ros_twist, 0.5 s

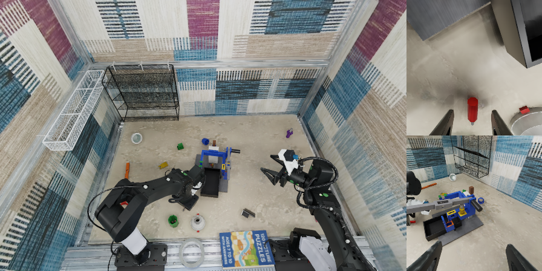R 275 -212 225, 66 72 -21, 73 -68 -2, 73. L 194 131 24, -1 0 -100, -59 -80 0, 42. Camera -112 48 915, 62 0 -79, -3 -100 -2

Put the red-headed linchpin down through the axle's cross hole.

right_twist: {linear: {x: 0.000, y: 0.000, z: 0.000}, angular: {x: 0.00, y: 0.00, z: 0.00}}
right_gripper: {position: 0.073}
left_twist: {linear: {x: 0.000, y: 0.000, z: -0.022}, angular: {x: 0.00, y: 0.00, z: 0.00}}
left_gripper: {position: 0.042}
